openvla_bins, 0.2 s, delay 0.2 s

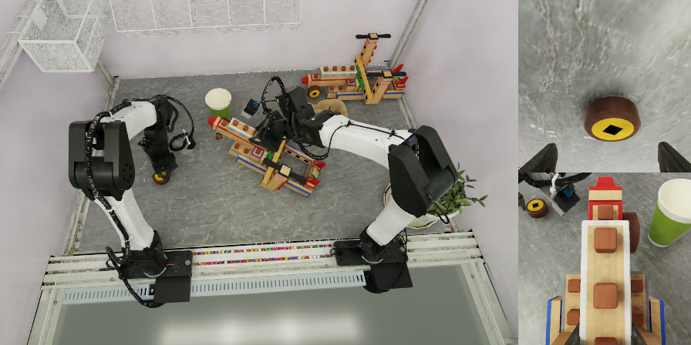R -13 -109 838, -70 5 71, 38 -82 43, 31. L -317 -16 914, -20 59 78, 54 73 -42, 75. Camera 844, -2 -47 -88

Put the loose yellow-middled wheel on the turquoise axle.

128 128 128 128 128 128 0 127 128 131 130 128 129 210
